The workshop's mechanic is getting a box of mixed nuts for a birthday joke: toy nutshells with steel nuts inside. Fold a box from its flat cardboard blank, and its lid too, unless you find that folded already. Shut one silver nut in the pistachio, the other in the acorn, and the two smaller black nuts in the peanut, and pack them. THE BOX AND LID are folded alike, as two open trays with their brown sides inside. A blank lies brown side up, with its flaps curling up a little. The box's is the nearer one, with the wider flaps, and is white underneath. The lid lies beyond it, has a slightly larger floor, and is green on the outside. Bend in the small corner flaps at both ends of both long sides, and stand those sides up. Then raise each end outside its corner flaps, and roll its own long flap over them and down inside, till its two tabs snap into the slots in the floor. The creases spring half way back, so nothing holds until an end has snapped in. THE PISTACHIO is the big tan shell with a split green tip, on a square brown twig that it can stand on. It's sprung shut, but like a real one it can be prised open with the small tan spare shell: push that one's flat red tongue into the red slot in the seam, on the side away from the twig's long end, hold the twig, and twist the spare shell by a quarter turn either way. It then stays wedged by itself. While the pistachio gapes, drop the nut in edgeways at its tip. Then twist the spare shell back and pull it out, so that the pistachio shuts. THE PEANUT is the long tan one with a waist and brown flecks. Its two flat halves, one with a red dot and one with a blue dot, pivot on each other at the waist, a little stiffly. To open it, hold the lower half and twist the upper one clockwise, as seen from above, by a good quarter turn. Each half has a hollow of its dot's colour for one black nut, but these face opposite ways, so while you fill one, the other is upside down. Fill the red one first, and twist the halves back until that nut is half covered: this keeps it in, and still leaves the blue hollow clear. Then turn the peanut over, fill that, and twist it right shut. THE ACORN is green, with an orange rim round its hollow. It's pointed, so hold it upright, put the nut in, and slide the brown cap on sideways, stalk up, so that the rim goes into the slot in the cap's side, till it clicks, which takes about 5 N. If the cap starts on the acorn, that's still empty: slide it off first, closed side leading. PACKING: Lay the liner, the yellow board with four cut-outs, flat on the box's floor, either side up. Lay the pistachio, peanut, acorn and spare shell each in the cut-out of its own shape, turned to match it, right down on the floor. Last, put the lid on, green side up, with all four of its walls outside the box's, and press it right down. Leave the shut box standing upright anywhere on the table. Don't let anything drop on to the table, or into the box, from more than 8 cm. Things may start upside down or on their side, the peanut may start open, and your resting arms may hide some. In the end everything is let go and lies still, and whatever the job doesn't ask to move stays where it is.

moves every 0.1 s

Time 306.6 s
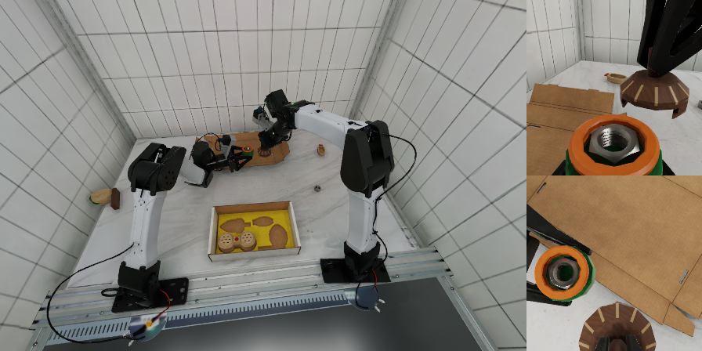C549 R501635402458580543576504565011 L485645409594498535535502406048

R484480504504496507490
R488486503503497505490
R491491502502498503490
R493492501502498503490
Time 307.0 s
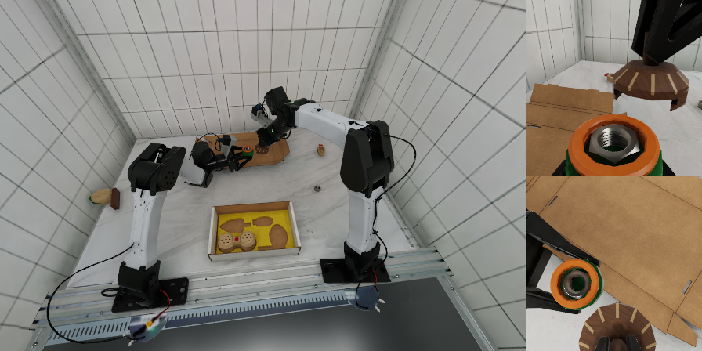C549 R499633403455578544575506566011 L485645409594498535535502406048

R493492502502499502490
R493492502502499502490
R494493502502499502490
R494493502502499502490
R494493502502499502490
R495493502502499502490
R495493502502499502490
R495494502
R495494501
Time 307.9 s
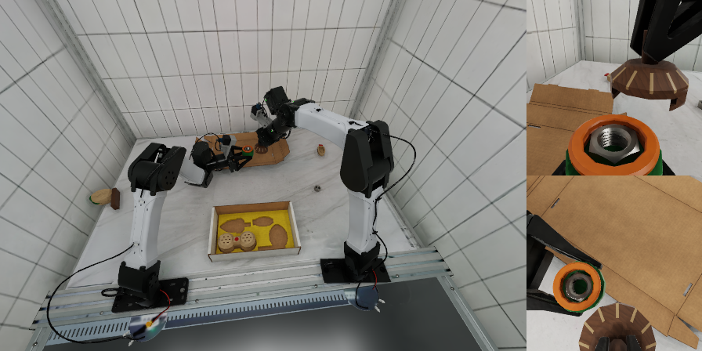C549 R498632403454577544574506567011 L485645409594498535535502406048

R495494501
R496494501
R496494501
R496494501
R496494501
R496494501
R496494501
R497495501
R497496501
hold
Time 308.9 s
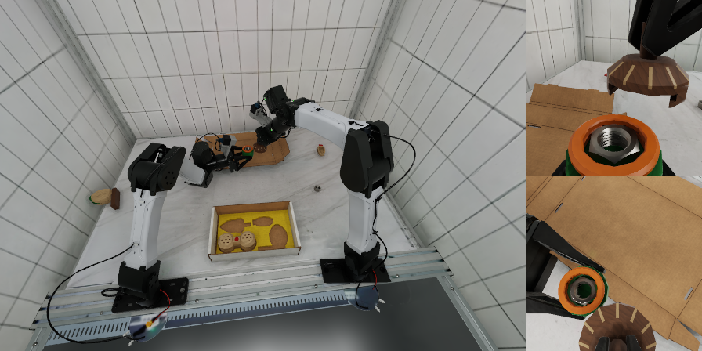C549 R498631403453576545574506567011 L485645409594498535535502406048

hold
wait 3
R498504501
R495507501498500500490
R494509502
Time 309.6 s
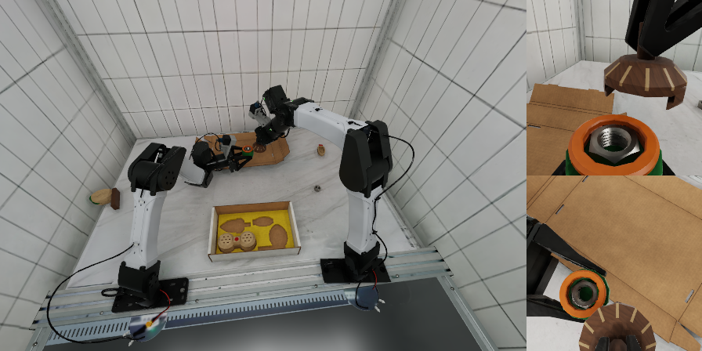C549 R497632403453576544573506568011 L485645409594498535535502406048

R494509502497500500490
R497507501
R498505501
R500506499
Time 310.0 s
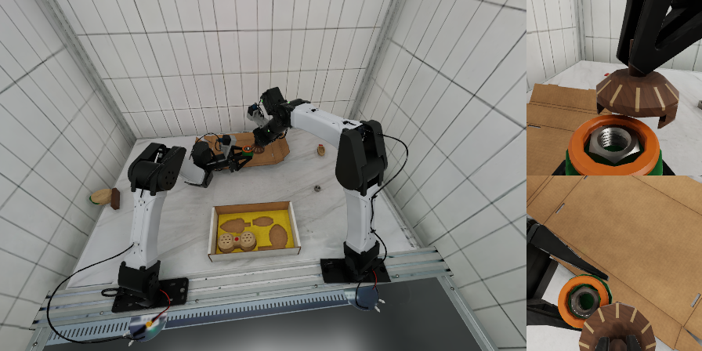C549 R495634404452577543573507568011 L485645409594498535535502406048

R500508499
R499511499
R500511498
R501512497
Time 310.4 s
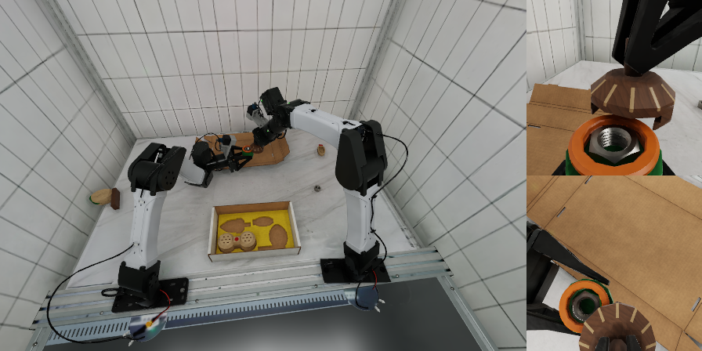C549 R494634405452576544573507568011 L485645409594498535535502406048

R502512497497501499490
R502512497497501499490
R503512497497501499490
R503511497497501499490
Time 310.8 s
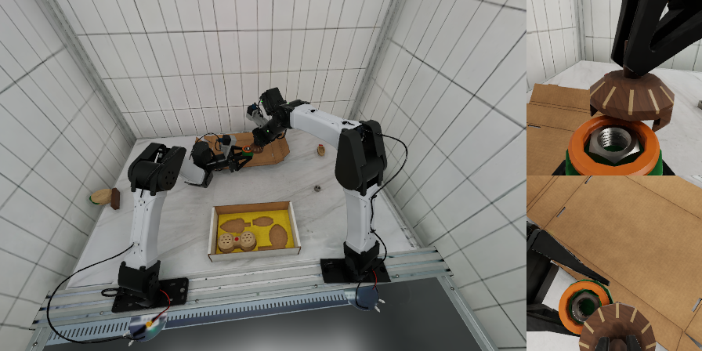C549 R494634405452576544573507568011 L485645409594498535535502406048

R503511496497501499490
R503511496497501499490
R503511496497501499490
R503510497497501499490
R503510497497501499490
R502509497
R503508497
R503508497
R502507497
R503507497
R503507497
R503507497
R503507497
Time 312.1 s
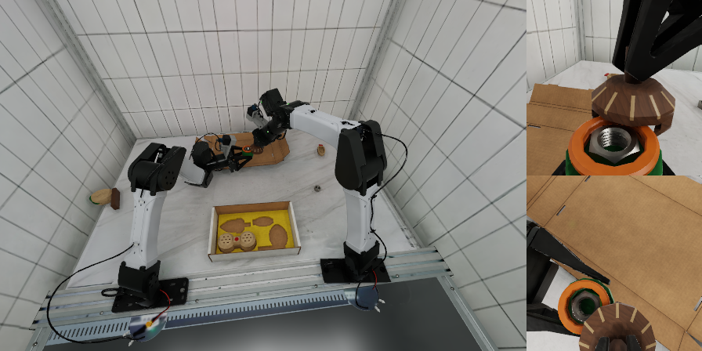C549 R494635405452576543573508568011 L485645409594498535535502406048

R503507497
R503507497
R504506498
R504505498
